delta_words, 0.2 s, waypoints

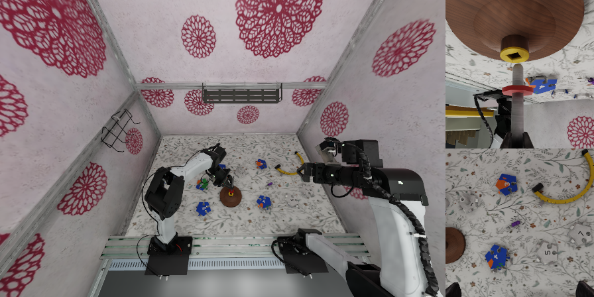R 346 472 270, -11 82 56, 99 14 0, 94. L 45 680 300, 61 72 -34, 50 0 87, 10. Camera 799, 0 77 64, 100 0 0

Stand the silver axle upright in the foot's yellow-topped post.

R right 0 L left 4 down 10 away 1 tipaway 0 close 10
